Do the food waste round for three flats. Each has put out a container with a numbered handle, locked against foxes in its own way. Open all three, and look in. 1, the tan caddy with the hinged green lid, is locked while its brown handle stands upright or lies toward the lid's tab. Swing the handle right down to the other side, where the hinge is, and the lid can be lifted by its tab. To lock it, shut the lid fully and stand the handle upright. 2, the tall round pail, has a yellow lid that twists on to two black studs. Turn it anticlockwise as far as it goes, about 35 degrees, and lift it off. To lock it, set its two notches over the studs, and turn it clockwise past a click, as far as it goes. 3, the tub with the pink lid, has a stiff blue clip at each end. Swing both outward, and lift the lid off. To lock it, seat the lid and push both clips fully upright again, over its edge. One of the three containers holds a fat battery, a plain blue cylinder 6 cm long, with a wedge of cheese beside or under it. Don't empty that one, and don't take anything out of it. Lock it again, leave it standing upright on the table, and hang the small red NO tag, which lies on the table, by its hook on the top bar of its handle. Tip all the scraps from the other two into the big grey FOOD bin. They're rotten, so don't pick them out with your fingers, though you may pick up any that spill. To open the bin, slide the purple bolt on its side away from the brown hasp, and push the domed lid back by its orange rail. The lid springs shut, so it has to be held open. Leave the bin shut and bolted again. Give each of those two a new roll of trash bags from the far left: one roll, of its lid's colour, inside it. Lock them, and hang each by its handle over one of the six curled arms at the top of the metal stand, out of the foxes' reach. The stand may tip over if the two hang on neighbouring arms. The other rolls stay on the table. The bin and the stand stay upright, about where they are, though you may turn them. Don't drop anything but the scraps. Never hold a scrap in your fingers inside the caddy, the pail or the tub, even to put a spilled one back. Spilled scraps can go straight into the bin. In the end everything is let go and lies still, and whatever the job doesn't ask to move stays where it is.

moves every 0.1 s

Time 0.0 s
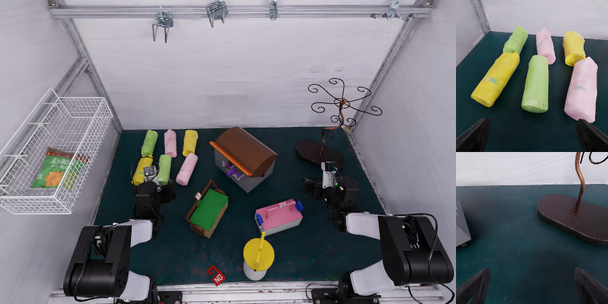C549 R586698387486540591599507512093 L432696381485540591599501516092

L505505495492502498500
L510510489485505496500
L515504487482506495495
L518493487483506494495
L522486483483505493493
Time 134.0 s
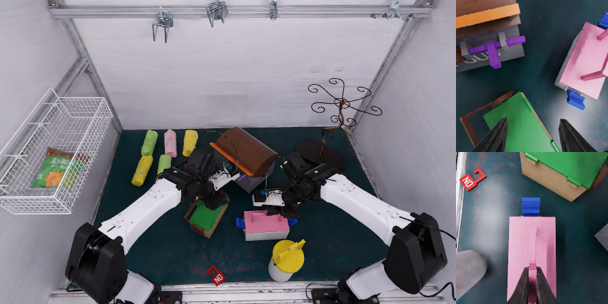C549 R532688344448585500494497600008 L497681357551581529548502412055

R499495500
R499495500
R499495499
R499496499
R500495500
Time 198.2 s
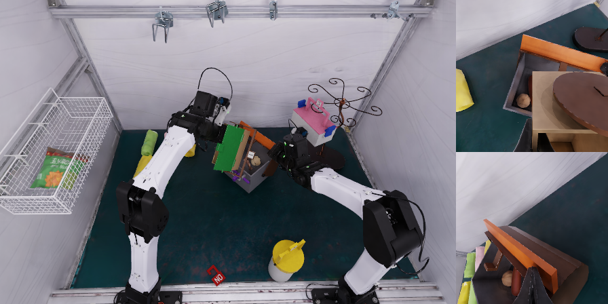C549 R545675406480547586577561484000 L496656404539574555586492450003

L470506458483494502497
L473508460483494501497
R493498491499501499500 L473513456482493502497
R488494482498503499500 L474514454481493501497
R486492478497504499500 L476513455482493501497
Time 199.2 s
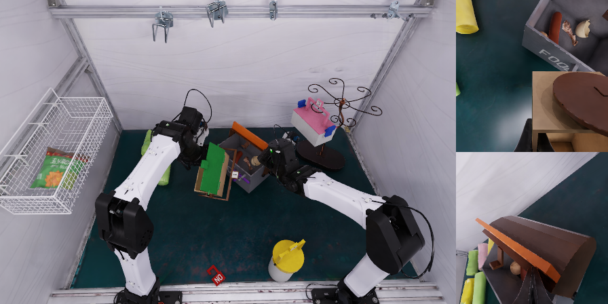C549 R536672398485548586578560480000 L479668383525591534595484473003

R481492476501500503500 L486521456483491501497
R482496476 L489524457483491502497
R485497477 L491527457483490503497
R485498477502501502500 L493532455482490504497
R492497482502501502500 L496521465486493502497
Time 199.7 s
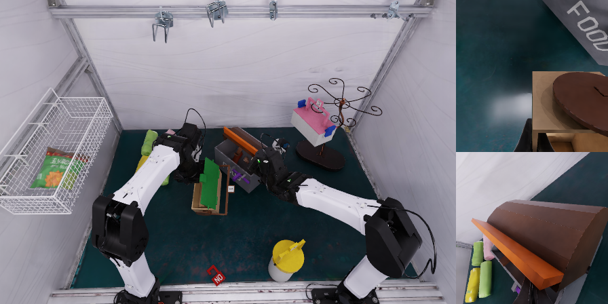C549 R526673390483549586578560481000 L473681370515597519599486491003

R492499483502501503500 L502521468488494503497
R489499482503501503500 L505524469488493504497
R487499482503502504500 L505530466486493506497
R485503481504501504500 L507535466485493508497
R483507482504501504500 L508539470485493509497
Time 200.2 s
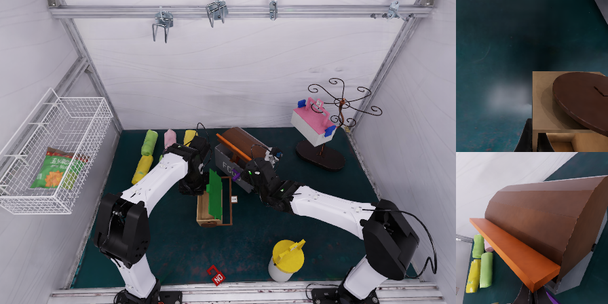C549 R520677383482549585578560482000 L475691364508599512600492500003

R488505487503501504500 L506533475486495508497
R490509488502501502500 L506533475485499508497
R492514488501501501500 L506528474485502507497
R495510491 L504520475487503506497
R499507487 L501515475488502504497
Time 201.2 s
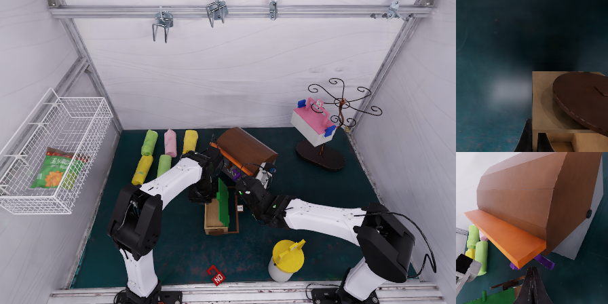C549 R516683373483550585579559481000 L479701361502600505600498502003

R503485486502499503500 L495505480490501503498
R502488486502498502500 L497503484492501502497
R502489485 L498501488495501501497
R502489486 L499500493497501500497
R501490489 L499500496
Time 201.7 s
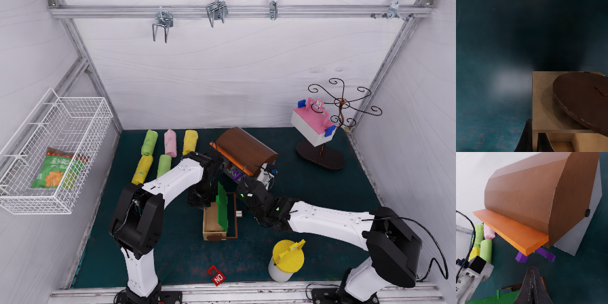C549 R516681371482549585578560482000 L478703356500600497600500502003

R502492491
R502493493
R502493494
R501493494 L500499502
R501493494 L500499502
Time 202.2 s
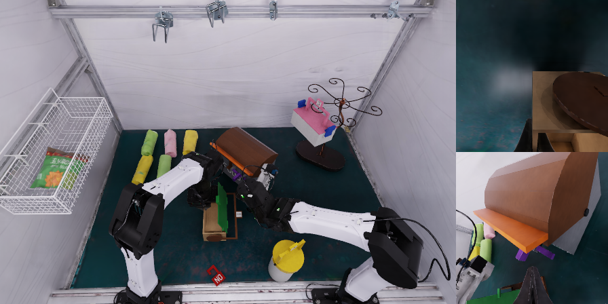C549 R516680370482549585578560483000 L478703356500600497600500501003

R501494494
R501496496
hold
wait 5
L502505503
L504512505502500498497
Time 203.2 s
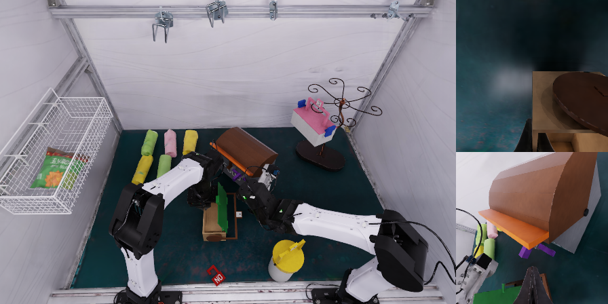C549 R516679369481548586578561483000 L478703356500600497600500501003

L503517505
L502520503
L501518501499500500497
L500517500498500500497
L500514500
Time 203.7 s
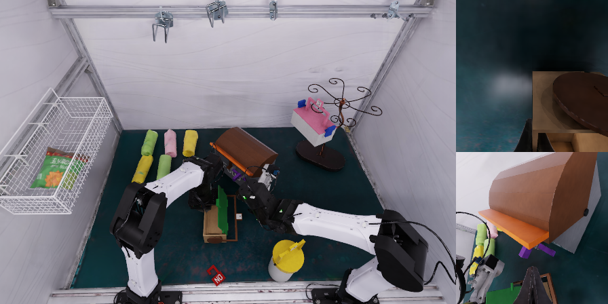C549 R516679369481548586578561483000 L479708356500600497600500501003

L500510499
L500507500
L500506500
L500506500499500500517
L500506500498500500517
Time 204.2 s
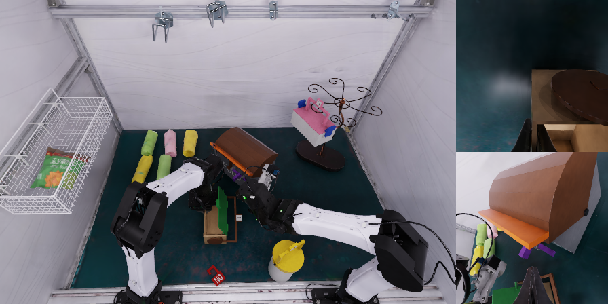C549 R516679369481548586578561483000 L479709356501600497600499500006

L500505500499500501514
L498505500
L498504501
L498502501
L499489496498500496500
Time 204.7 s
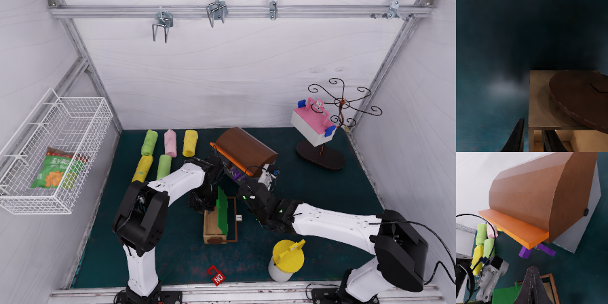C549 R516679369481548586578561483000 L479710356502600496600498500020

L500476492496501492500
L502467494497501489500
L505459498500500487500
L511458502504500484500
L514461502504499483500
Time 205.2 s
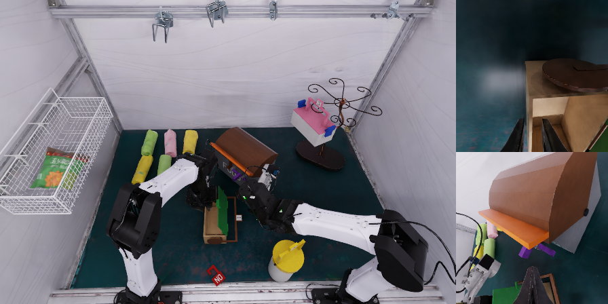C549 R516679369481548586578561483000 L480703356513599493599487501020

L513472500503499486492
L511481500503499490492
L509485499503500493495
L507486500503500494500
L505487500503500495500
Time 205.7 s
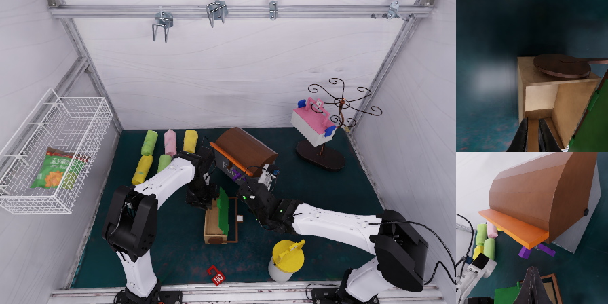C549 R516679369481548586578561483000 L482701355521598493598479502012

L504487500503500496500
L503488501504500497500
L503488501504500497500
L502489501503500498500
L502494500
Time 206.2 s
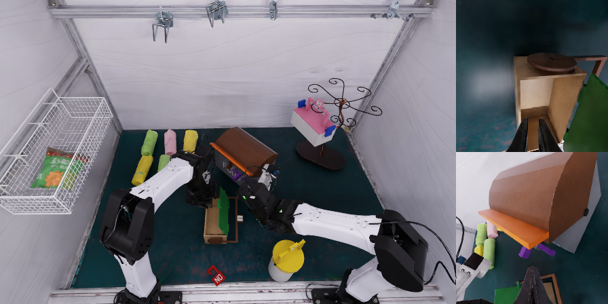C549 R516679369481548586578561483000 L483698356524597496597476501012

hold
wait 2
L502507503501500501500
L505514506502501501500
L505519506
L505524504501501503500
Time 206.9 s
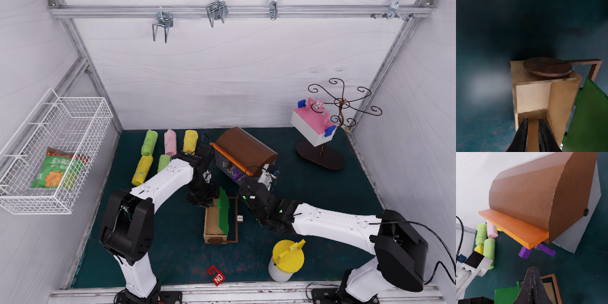C549 R516679369481548586578561483000 L484699357525597498597475500012

L503526501499501505500
L501527499497501507500
L498522497497499511507
L496517496497498514507
L495515496497498518514
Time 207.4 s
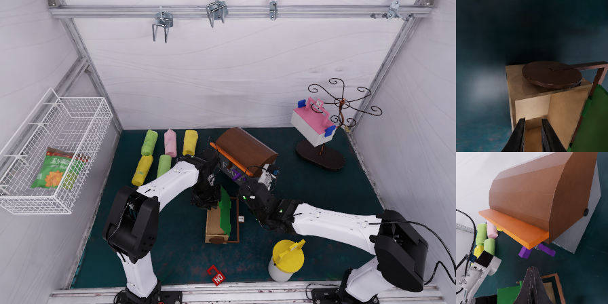C549 R516679369481548586578561483000 L487702357521598499598479500021

L495515496496499521510
L492517495496499522516
L489518495496498524511
L487519495496498524515
L485520495495498524509
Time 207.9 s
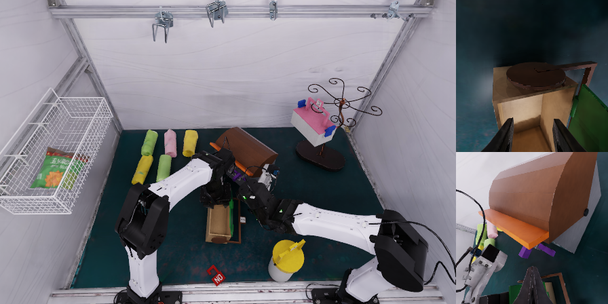C549 R516679369481548586578561483000 L492700357510599499599490499045

L485522496496499521511
L486523496496499518507
L483523496496499516500
L487517497496499512500
L491503496497501500490
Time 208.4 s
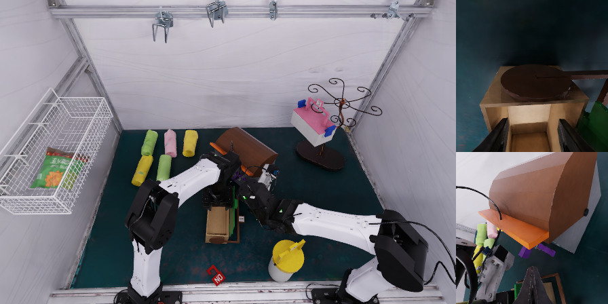C549 R516679369481548586578561483000 L491704357499600497600501499051

L493496494496503492490
L490487492495503489485
L487476493496502488491
L487467501501503490492
L486465504503503493500
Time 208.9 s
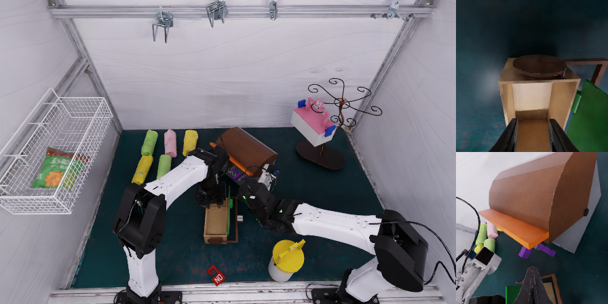C549 R516679369481548586578561483000 L487698356511599495599489499033

L483473517507504495505
L480480529512503495507
L478486535514503496500
L476492539517502497515
L474498540518502499514
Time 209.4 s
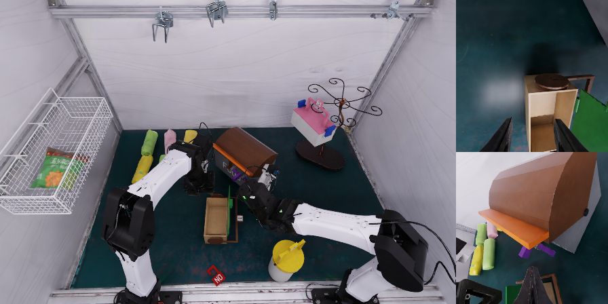C549 R516679369481548586578561483000 L479691365517598506599483497045

L471502540519501500508
L477502533516501501500
L474501535516501502515
L472500536517500503514
L465500539517499504507
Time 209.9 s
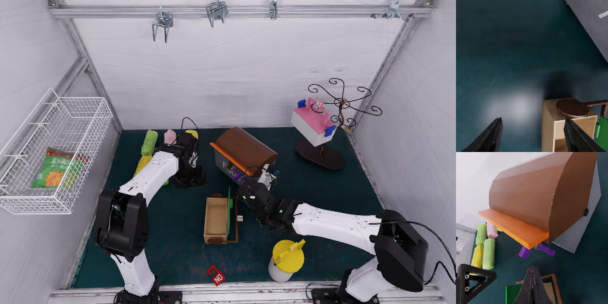C549 R516679369481548586578561483000 L468693376518596523598483496066

L470499532515499504500
L470498533516499505515
L468498533516499506515
L462498535517498506508
L467496532515498506500
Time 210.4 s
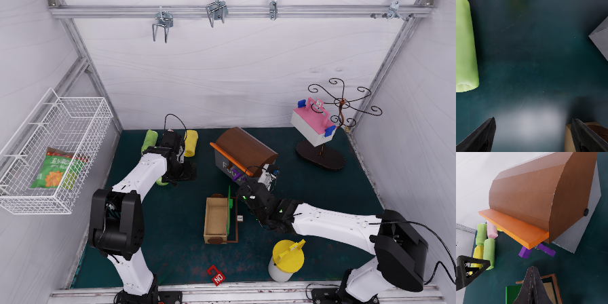C549 R516679369481548586578561483000 L456694386513592537599487498081

L466496531515497506505
L465496531516497507505
L460499532516496508500
L464498528514497508500
L468497527513497508500
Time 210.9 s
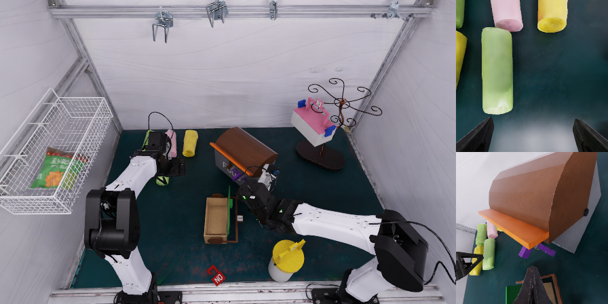C549 R516679369481548586578561483000 L444694394506586550600492501085

L472499524511498507500
L473502521509497507500
L474504519508497506500
L478506517506497506500
L484509513504498505500
